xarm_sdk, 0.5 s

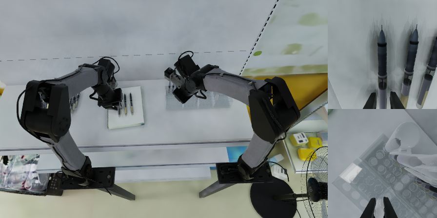R 326 -74 81, 29 26 -92, 71 -70 3, 11. L 299 204 41, -5 -21 -98, 10 -97 20, 19. Camera -132 -4 831, 46 0 -89, -3 -100 -2
right.set_servo_cartesian([326.1, -74.1, 80.7, 178.2, -22.9, 46.2])
right.set_gripper_position(106)
left.set_servo_cartesian([298.6, 203.9, 40.7, 168.4, 3.9, 5.2])
left.set_gripper_position(176)

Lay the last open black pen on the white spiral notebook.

right.set_servo_cartesian([323.8, -80.6, 68.9, 184.6, -36.4, 42.0])
right.set_gripper_position(0)
left.set_servo_cartesian([274.9, 235.1, 109.3, 169.2, 6.6, 4.7])
left.set_gripper_position(461)
